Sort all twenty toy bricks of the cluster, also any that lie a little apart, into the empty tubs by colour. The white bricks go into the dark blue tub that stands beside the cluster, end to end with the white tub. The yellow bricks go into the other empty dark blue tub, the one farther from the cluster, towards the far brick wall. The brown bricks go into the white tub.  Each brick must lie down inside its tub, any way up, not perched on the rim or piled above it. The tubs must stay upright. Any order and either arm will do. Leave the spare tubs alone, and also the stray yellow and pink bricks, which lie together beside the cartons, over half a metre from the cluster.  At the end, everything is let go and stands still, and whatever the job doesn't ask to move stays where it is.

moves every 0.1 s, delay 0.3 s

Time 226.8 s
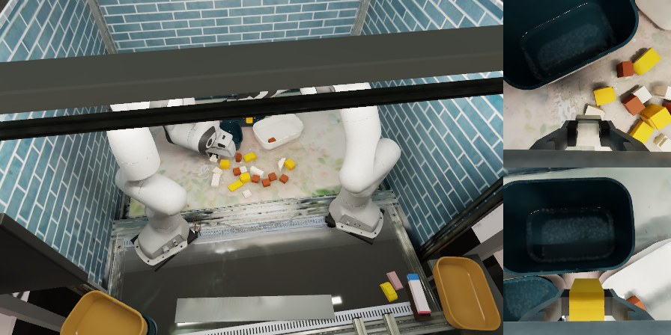C554 R495772532501600503600499500031e561658455 L455774472501600501598499480024e430633408

R485507515497496502500 L483508547498479500500
R490501505497497502500 L491508530499487500500
R493495500497497502500 L497505514499493500500
R494492498497497502500 L499499505499495500500
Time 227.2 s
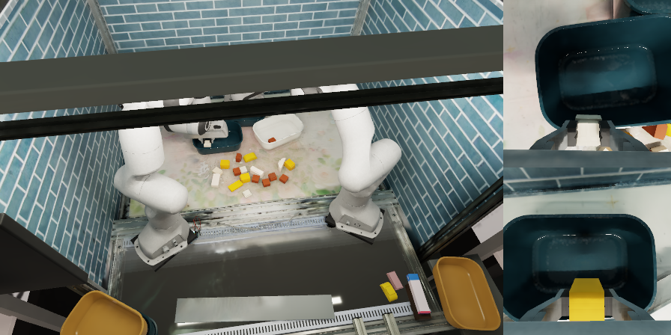C554 R490776545502600503600498503031e558668462 L446776493500600501599500510024e432638419

R495492498497497502500 L500494502499497499500
R495493497497497502500 L500491502
R496494497497498502500 L500491502
R497496497498499502500 L500491501
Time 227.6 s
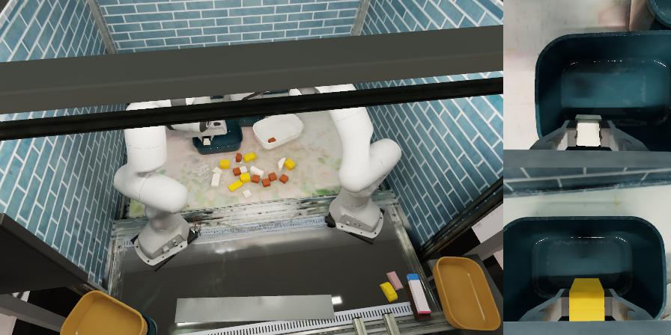C554 R489777546502600502600498504031e557671463 L445780496499600500599501515024e433641424

R499497498 L499491500
R500498499 L499492499
R501499499 L499493499
R501499499 L498494498
